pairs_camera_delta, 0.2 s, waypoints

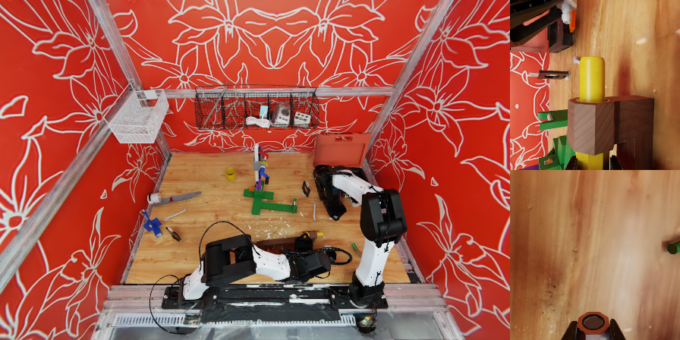R 349 204 900, 30 76 58, 11 57 -81, 21. L 205 278 844, 29 -36 88, 6 93 36, 23. Camera 881, -1 -65 -76

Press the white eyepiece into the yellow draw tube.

R: position x=-11 y=+19 z=-19 rotation rx=+0.6 ry=+1.2 rz=+1.5 grip=-21 | L: position x=+0 y=+0 z=+0 rotation rx=+0.1 ry=+0.0 rz=-0.1 grip=-10
